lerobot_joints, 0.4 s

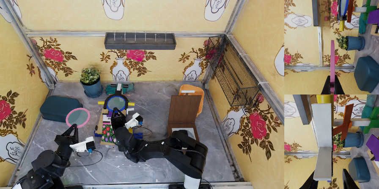R joints 62 102 49 53 46 91, 321 49 227, 96 28 0, 0 1 -100, 39. L joints -49 15 16 0 -42 90, 219 216 265, 99 -13 0, 0 0 -100, 6. Camera -133 -62 902, 64 -2 -76, -2 -100 1
{"right_j1.pos": 62.4, "right_j2.pos": 102.4, "right_j3.pos": 48.6, "right_j4.pos": 53.0, "right_j5.pos": 46.0, "right_j6.pos": 91.4, "right_grip.pos": 42, "left_j1.pos": -49.4, "left_j2.pos": 15.3, "left_j3.pos": 16.0, "left_j4.pos": -0.5, "left_j5.pos": -42.1, "left_j6.pos": 89.8, "left_grip.pos": 6}

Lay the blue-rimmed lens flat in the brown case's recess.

{"right_j1.pos": 62.1, "right_j2.pos": 102.4, "right_j3.pos": 49.6, "right_j4.pos": 52.3, "right_j5.pos": 45.4, "right_j6.pos": 91.4, "right_grip.pos": 17, "left_j1.pos": -49.4, "left_j2.pos": 15.3, "left_j3.pos": 16.0, "left_j4.pos": -0.5, "left_j5.pos": -42.1, "left_j6.pos": 89.8, "left_grip.pos": 0}
